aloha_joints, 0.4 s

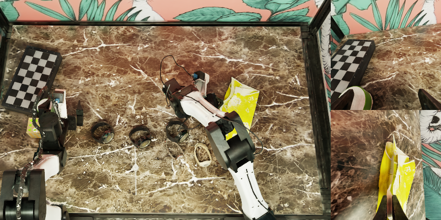R joints 32 132 94 -58 53 30, 417 -206 44, 37 -72 -59, -10 -66 74, 9. L joints 1 86 24 38 0 7, 390 312 103, 91 1 -41, -4 -99 -11, 92. Camera -129 -21 1383, 36 0 -93, 0 -100 0
[0.025, 1.506, 0.417, 0.667, -0.001, 0.126, 1.00, 0.552, 2.306, 1.636, -1.006, 0.928, 0.527, 0.09]

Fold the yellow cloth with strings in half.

[0.025, 1.506, 0.417, 0.667, -0.001, 0.126, 1.00, 0.579, 2.365, 1.732, -1.015, 1.016, 0.591, 0.00]
